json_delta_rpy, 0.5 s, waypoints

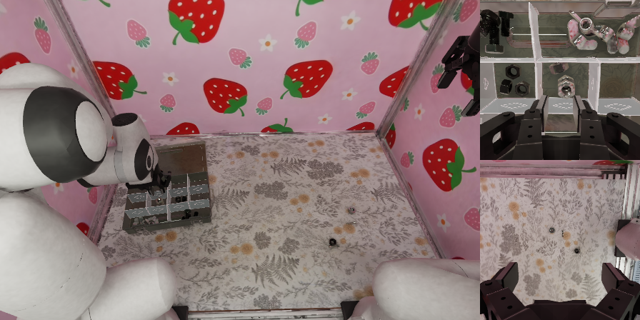R 321 -385 519, 0 0 -100, -100 -1 0, 85. L 411 350 91, 0 0 -100, -12 99 0, 27. Camera -114 53 866, 64 0 -77, -2 -100 -2

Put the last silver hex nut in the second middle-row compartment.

{"right": {"position": {"x": 0.0, "y": -0.1, "z": 0.1}, "rotation": {"roll": 0.0, "pitch": -0.1, "yaw": 0.0}}, "left": {"position": {"x": -17.1, "y": -190.9, "z": 9.5}, "rotation": {"roll": 0.0, "pitch": -0.1, "yaw": -0.8}, "grip": 0.41}}
